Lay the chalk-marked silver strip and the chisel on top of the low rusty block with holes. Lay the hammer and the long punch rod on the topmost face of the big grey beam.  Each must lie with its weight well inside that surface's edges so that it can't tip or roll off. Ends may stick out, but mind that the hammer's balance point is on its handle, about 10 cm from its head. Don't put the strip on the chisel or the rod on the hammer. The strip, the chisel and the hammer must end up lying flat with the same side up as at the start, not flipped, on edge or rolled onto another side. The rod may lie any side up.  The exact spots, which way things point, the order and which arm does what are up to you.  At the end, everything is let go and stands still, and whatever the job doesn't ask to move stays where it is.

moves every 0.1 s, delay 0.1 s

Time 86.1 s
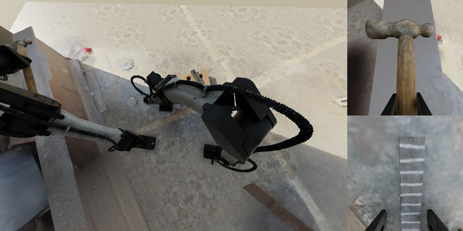C578 R484643297481598500506501600051 L332585332468570564589500545024

R501504501 L506512502499499496490
R501504500 L506512502499499496490
R501504500 L506512501499499496490
R501504501 L506512501498500495490
R501504501 L506512502498500495490
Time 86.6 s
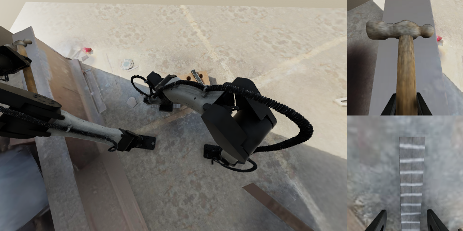C578 R484643297481598500506501600051 L332585332467569564589500545024

R501504501 L506512502498500495490
R501504501500500499460 L506512502498500495540
R501504501500500499460 L506512501498500495540
R502504499500500499467 L506513501497500495535
R502504499500500499477 L508517497496500493506
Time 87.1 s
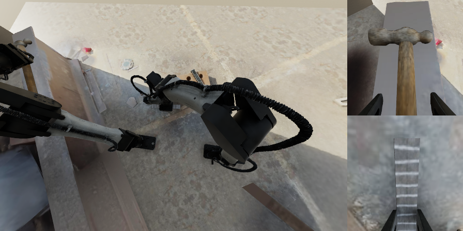C578 R484643297480598500506501600025 L331583334466567566589502545062

R502504499500500499477 L509520494495500492500
R502504499499500499476 L510521494495500491500
R502504499 L510521493494500491500
R502504499 L511522493494500491500
R503490500 L511508493494500491500
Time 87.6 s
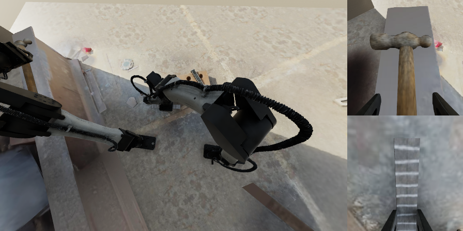C578 R484643297480598500506501600025 L331582335465565567589502545066

R503475501 L511495493494500491500
R504457504500505499490 L516477485493499490500
R505440508500511500490 L522474477491498488500
R508434515502519501490 L529503468488497482500
R514433520503525501490 L531532462485496478500
R523442527503528501490 L532548458483496476505
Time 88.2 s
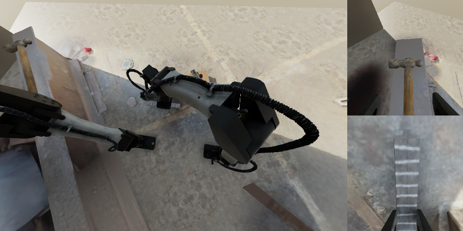C578 R484633298481598499515504599025 L334558333459558570589507545066

R530451534503530500490 L533539454484495479505
R535463539503530499490 L531525453487495484500
R535468541504529499490 L531519455488495486500
R528473535504522500490 L527521462489496487500
R528478536504521500490 L525525464488496486500
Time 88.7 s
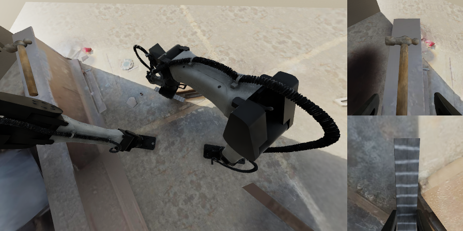C578 R494624307482598505548504588025 L341560322462566565588502548070

R528482538503521499490 L525530463487496485500
R526485536503520499490 L523531465487496485500
R526492534502520498490 L529527458487496485507
R525498530502519498490 L534523452487496485507
R523499529502519498490 L537522448487496485500
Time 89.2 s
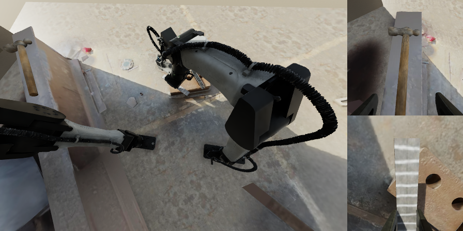C578 R502621317483598510567504574025 L346559314462569562586502552075

R519496525503515498490 L532522457487497485500
R515501522504510499490 L530525463487498485500
R512505519504506499490 L528530467487498484500
R510509518504504499490 L527529467488498484500
R510513517504503499490 L527527467488498485500
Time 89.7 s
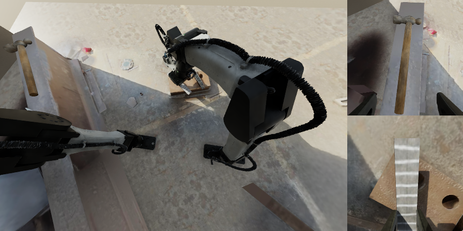C578 R507625321485598511576504565025 L353556304460571558584502555077

R511514514503502498490 L525526470489499486500
R511511513503502499490 L524528474489499485500
R510507514504502499490 L522530475489499485500
R510506513504502499490 L522530477489499485500
R509506513504501499490 L522529476490499485500
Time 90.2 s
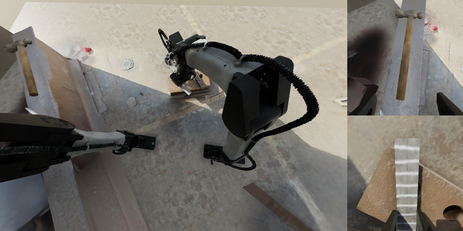C578 R508630322486598511577504564025 L356555299460573556583502556077

R510507513503501498490 L522527476490499485500
R510506512503501498490 L521527478490499486500
R510503511503501498490 L520528482490500486500
R510503510503501498490 L519528484491500486500
R510503509502501498490 L518529484491500486500
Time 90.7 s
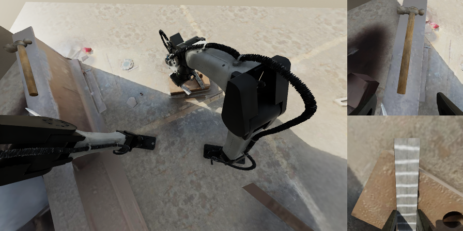C578 R508632324485598512577504564025 L357555297460573555582502557077

R510502508 L517529485491500486500
R511502508502501498490 L517529485491500486500
R510502508 L517528485491500486500
R510502508502501498490 L517528485491500486500
R510502508 L517528485491500486500
R511502508 L517528485491500486500
R510502508 L517528485491500486500
R510502507 L516526486491500487500
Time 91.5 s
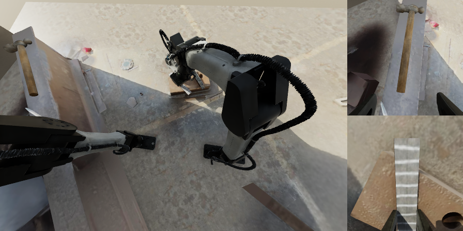C578 R508632324485598513577504564025 L357556296461574554582502557077

R510502507502501498490 L515524489493500488500
R510502507502501498490 L513519492494500490500
R510502507502501498490 L511517493495500490500
R510502507502501498490 L511514494496500491500
R510502507502501498490 L510514494496500492500
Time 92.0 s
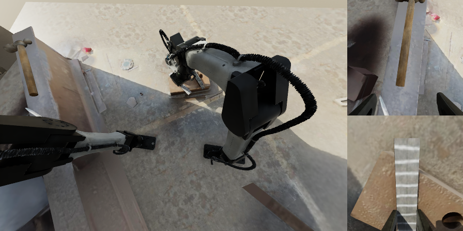C578 R508632324485598513577504564025 L359559294464578551582501557077

R510502507502501498490 L509513495496500492500
R510502507502501498490 L509513495497500492500
R510502507502501498490 L509513495497500492500
R509502507502501497490 L509513495497500492500
R510502507502501497490 L510513496497500492500
R509502507502501497490 L510513496497500492500
R510502507502501497490 L509512497497500492500
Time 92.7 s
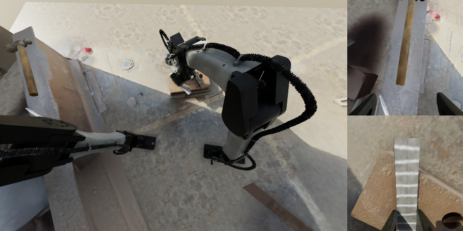C578 R508632324485598513577504564025 L359559293464578551582500557077

R510502507502501497490 L508512497497500493500
R510502507502501497490 L508511497497500493500
R510502507502501497490 L507511497497500494500
R509502507502501497490 L507511497497500494500
R510499507502501497490 L507510498497500494500
R510495507502501497490 L507510498497500494500
R510493507502501497526 L507510497497500494500
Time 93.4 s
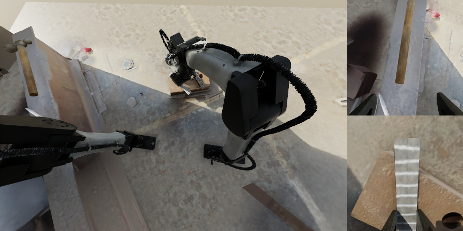C578 R508632324485598513577504564025 L360559293465579550582500557077

R510491507502501497526 L507510498498500494500
R510482507502501497522 L507510498498500494500
R508473506 L507510498498500494500
R503458504 L507510498498500494500
R502447503 L507510498498500494500
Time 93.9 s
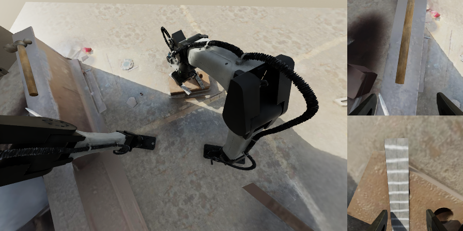C578 R510629326486598514578502563049 L360559293465579550582500557077

R503441500504499502531 L507509498498500494500
R504440497506499504531 L505508499498500495500
R506454493505499503516 L503506500499500496500
R504458495505500503500 L501504500
R502464498505499503500 L500504501
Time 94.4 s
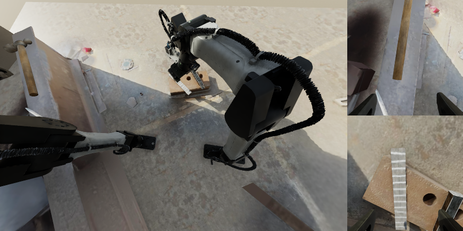C578 R510618327485597516578501563079 L361561292468581549582498557077

R501469499505499503500 L499503501
R501470499505499503500 L499503501
R501470499505500503500 L499503501
R501470499505500503500 L499503501
R501471499505500503500 L499503501
R501470499505499503500 L499503501
R501471499504500503500 L499503501
R502471498504500503500 L498502501
R501470499505500503500 L499501501
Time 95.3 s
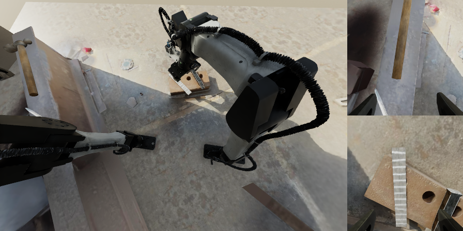C578 R510617326485597517578501563079 L362562292469582548582497557077

R501470499505499503500
R501471499505499503500 L500497501
R501471499505499503500 L500497501
R501471499504500503500 L500497501
R501471498504500503500 L500497501
R501470498504499503500 L500497501
R501470499505500503500 L500497501
R501470499505499503500 L500497501
R501470499505500503500 L500497501
R501470499505500503500 L500497501
R501470499505500503500 L500497501
R501471499505500503500 L500498501
R501471499505500503500 L500498501
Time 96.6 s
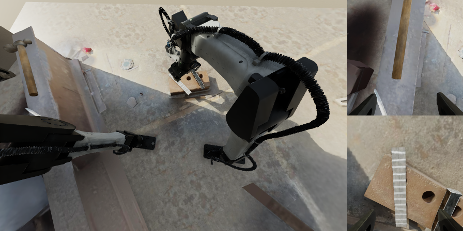C578 R510617326485597517578501563079 L361562292470582548582497557077

R501471499504500503500
R501471498504499503500
R501471498504500503500
R501470499505500503500
R501470499505500503500
R501470499505500503500
R501470499505500503500
R501470499505500503500
R500473500504499503500
R500481501503499502500
R499493500
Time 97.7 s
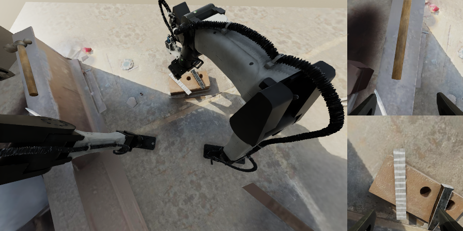C578 R510610326483596520578500563079 L361562292469582549582497557077

R500501498
R499503499
R499502499
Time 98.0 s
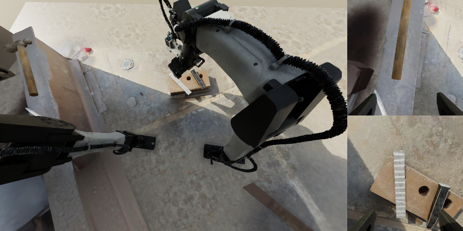C578 R511609326483596521578500563079 L361562293469582549582497557077

done
